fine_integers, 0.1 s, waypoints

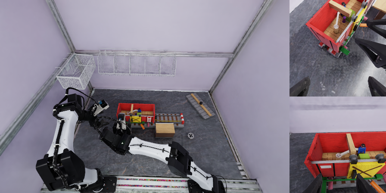R 320 179 179, 96 -4 -29, -5 -100 -1, 52. L 314 299 218, 37 -53 -76, -82 -57 0, 89. Camera -51 50 859, 64 1 -77, 3 -100 1
31984,17913,17890,25051,-666,18630,5181,31387,29855,21809,23815,-12394,8732,8927

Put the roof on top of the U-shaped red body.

40812,7671,22614,25441,-1385,16787,5272,31490,29865,21813,23782,-12438,8908,9022
